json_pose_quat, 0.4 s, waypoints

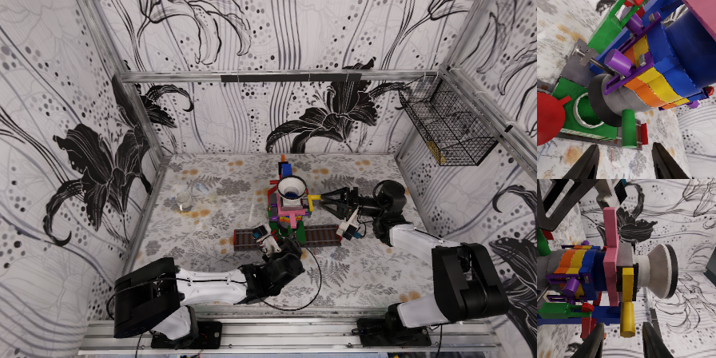R 313 -111 257, 19 98 0, 1 0 100, 36. L 241 1 156, 88 -30 -36, 5 -70 71, 48. Camera -129 58 897, 64 0 -77, -1 -100 -1
{"right": {"position": [0.313, -0.111, 0.257], "rotation": [0.063, 0.073, 0.704, 0.703], "gripper": 0.036}, "left": {"position": [0.241, 0.001, 0.156], "rotation": [0.317, 0.795, 0.219, 0.468], "gripper": 0.048}}

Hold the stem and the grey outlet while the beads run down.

{"right": {"position": [0.321, -0.102, 0.261], "rotation": [0.075, 0.079, 0.703, 0.703]}, "left": {"position": [0.251, -0.006, 0.152], "rotation": [0.327, 0.797, 0.219, 0.459]}}
